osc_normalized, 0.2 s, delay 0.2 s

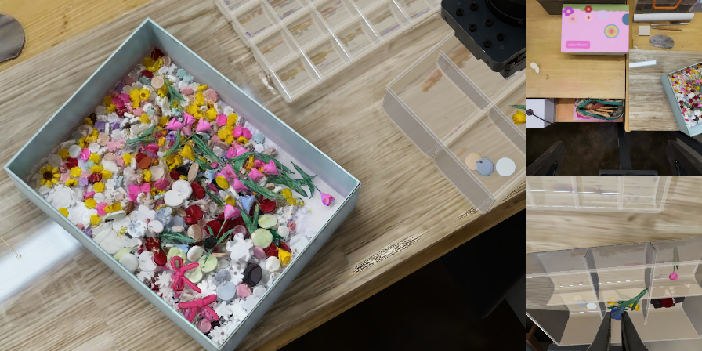R 269 -261 63, -15 -2 -99, 9 -100 1, 11. L 273 278 312, 46 2 -89, 2 -100 -1, 95. Camera 58 74 844, 27 -15 -95, -50 -87 0

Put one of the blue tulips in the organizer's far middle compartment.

[0.001, -0.002, -0.038, 0.000, 0.000, 0.000, 0.84, 0.000, 0.000, 0.000, 0.000, 0.000, 0.000, -1.00]
